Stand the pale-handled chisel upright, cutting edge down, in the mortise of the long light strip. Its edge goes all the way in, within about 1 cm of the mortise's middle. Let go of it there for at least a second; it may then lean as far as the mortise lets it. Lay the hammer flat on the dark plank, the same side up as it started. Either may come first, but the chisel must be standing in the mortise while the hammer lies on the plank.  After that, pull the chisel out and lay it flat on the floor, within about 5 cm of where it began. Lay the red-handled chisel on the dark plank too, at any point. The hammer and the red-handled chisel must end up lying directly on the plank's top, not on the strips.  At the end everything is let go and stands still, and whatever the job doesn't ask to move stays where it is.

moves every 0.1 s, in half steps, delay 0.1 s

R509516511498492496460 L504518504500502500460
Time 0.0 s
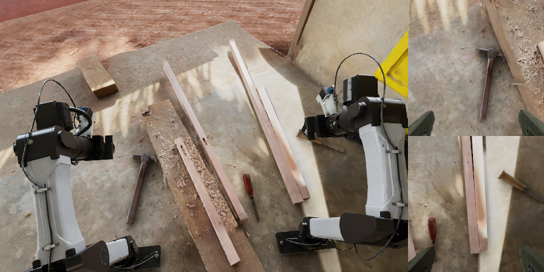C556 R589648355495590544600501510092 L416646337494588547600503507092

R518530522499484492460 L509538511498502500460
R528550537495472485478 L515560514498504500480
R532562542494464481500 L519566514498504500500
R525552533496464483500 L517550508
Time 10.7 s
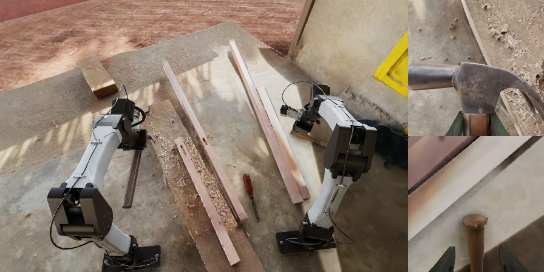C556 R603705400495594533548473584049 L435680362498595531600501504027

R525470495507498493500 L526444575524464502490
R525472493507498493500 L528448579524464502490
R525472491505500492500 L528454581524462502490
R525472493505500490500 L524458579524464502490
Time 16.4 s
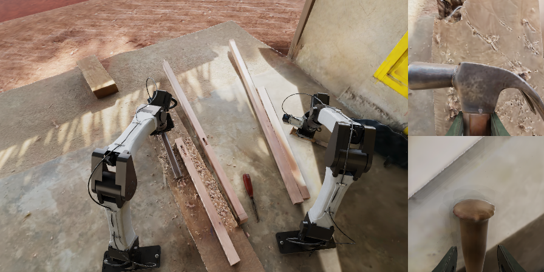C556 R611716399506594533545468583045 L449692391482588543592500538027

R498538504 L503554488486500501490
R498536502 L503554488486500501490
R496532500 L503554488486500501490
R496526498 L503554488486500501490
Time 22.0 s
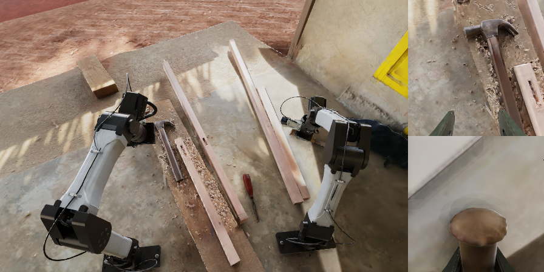C556 R611722399506595530546470584031 L444664360492589545599503512049

L498492496
L498492498
L500492498
L500494500
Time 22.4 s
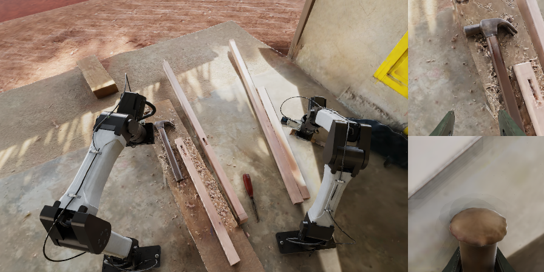C556 R611722399506595530546470584031 L443663359493589545599502510049

L500496500
hold
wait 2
R500470502502500500490
R500442502
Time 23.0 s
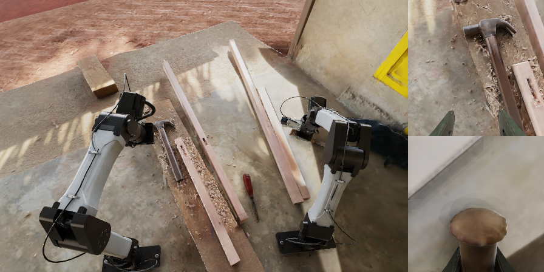C556 R611722399506595530546471584031 L444663359494589545599502510049

R484398514506500505490
R473360531515500510490
R442348558530502519490
R414350570539502528490
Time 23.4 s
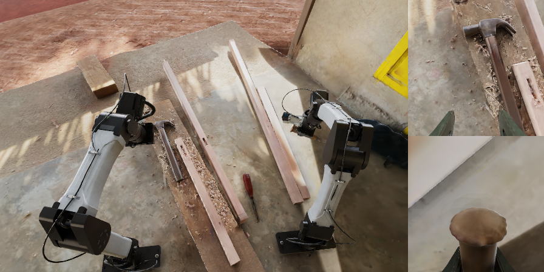C556 R610713400503596528547474585031 L444663359494589545599502510049

R390368569538502538490
R381382560534502544490
R378388554531500547490
R376382554533500550490
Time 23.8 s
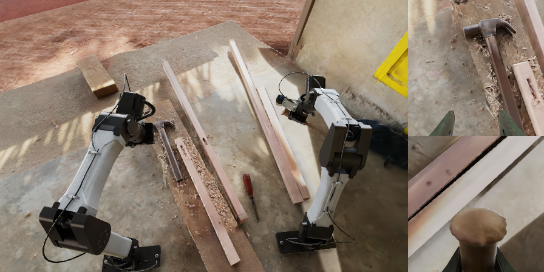C556 R594697412488589544551468580031 L444663359494589545599502510049

R372378547531496553490
R367374539528494555490
R379382526525492551490
R390394513519490546490
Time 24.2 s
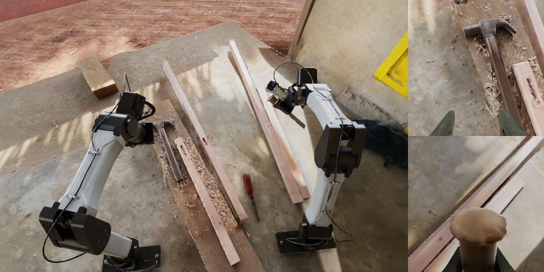C556 R576686421468577555557469576031 L444663359494589545599502510049

R401400506516488544490
R432410501515492534490
R430408499515490534490
R422408494513488533490
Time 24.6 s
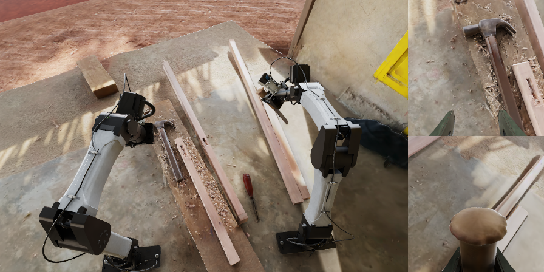C556 R563679423454568557559476577031 L444663359494589545599502510049

R410402493514484538490
R401400486514480540490
R400400480512478541490
R406404474510478539490
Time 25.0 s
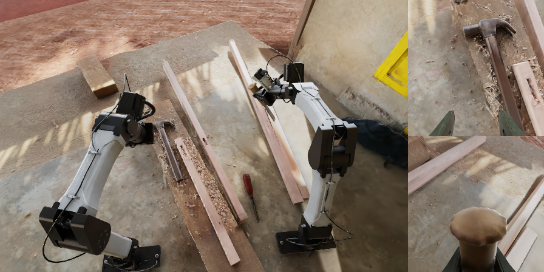C556 R551673424441557557558481579031 L444663359494589545599502510049

R407408468508476539490
R406412460506474541490
R412422457502474536490
R411434445498472536490
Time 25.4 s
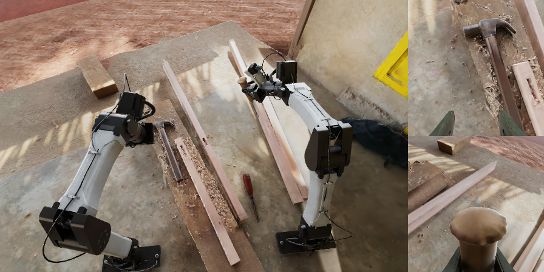C556 R538664424428543554553485583031 L444663359494589545599502510049

R412442437494468536490
R422450436495470532490
R423452428493466531490
R424456422491464531490
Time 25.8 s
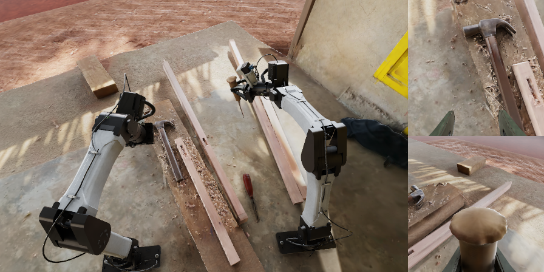C556 R525660419416531545544492589031 L444663359494589545599502510049

R433458425491466527490
R434464417489464525490
R435468411491462525490
R444470416492464523490
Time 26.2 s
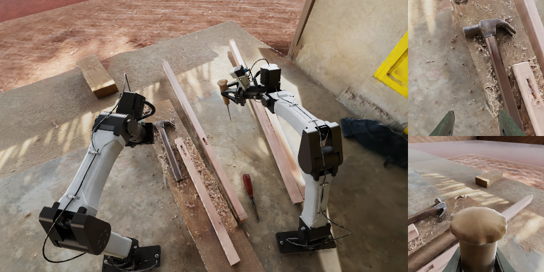C556 R514658412407521531532498595031 L444663359494589545599502510049

R445474410488462521490
R449476410488462519490
R453480415488462517490
R469484432489472511490
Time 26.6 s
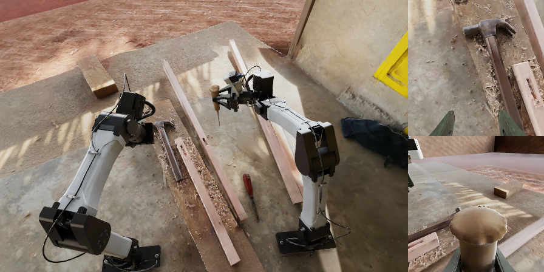C556 R505657403402511516516501599031 L444663359494589545599502510049

R476488439489474509490
R481496448489478507490
R481498450489478507490
R481504452489480505490
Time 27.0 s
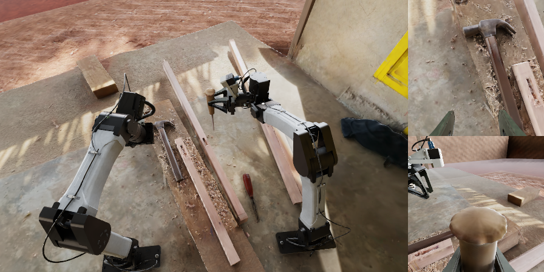C556 R501655397400506505506503600031 L444663359494589545599502510049

R482508456488482503490
R486512462488484503490
R487512467490486503490
R487516469488486501490
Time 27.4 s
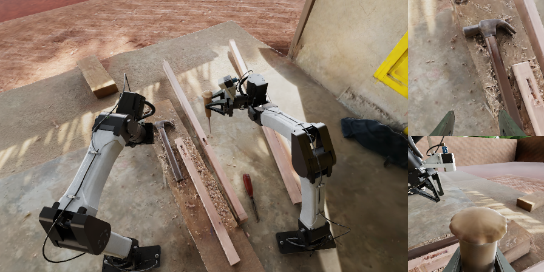C556 R498653392400503499499503600031 L444663359494589545599502510049

R487522469486488499490
R491522475488490499490
R494522481490492499490
R495518485490494499490
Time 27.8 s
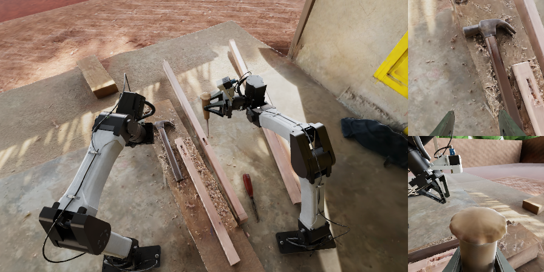C556 R497653390400502495495504600031 L444663359494589545599502510049

R497522488490494497490
R497524488490496497490
R497522490490496497490
R497520492492496497490
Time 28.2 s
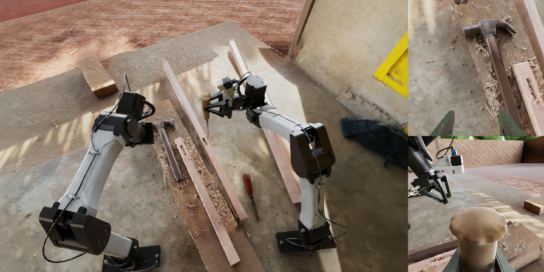C556 R497654389400501494494505600031 L444663359494589545599502510049

R497512494494496499490
R498510496
R500510500
R500506502
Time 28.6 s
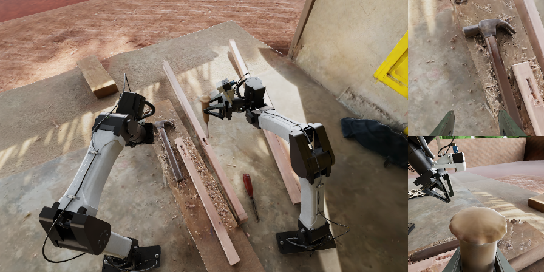C556 R496655388400502492492508599031 L444663359494589545599502510049

hold
hold
hold
hold
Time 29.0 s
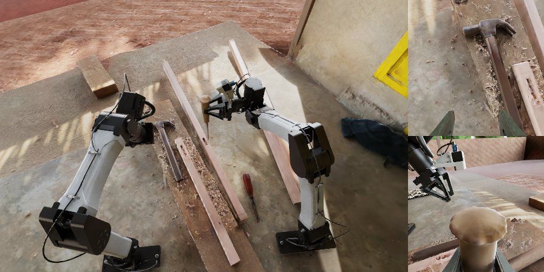C556 R496656388400502492492509599031 L444663359494589545599502510049

hold
R498502498
R494504497502502500490
R492508495
R490510495
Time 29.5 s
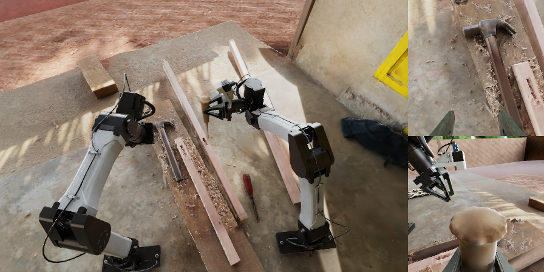C556 R496656388400502491492508599031 L444663359494589545599502510049

R490508497502504502490
R490508499504504502490
R494508503
R495508508498506500490
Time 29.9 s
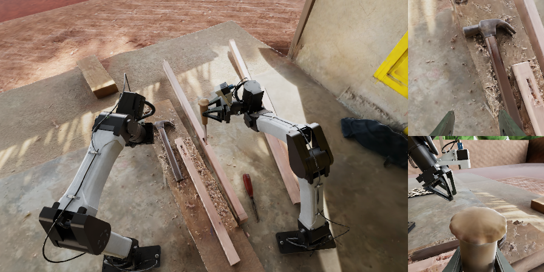C556 R495657386401500490490506599031 L444663359494589545599502510049

R499504508498506500490
R499502508498506500490
R499502508498506500490
R499502508500506500490
